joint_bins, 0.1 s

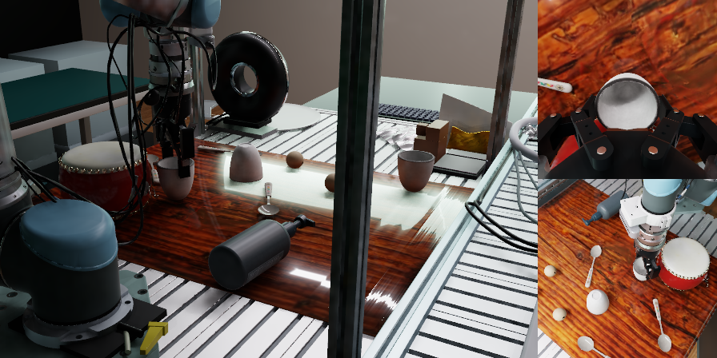R joints 6 -94 113 -110 -90 37, 424 152 65, 0 0 -100, -50 -87 0, 77. Camera -516 -587 507, 81 45 -37, 49 -87 0

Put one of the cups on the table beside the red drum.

128 128 128 128 128 128 105
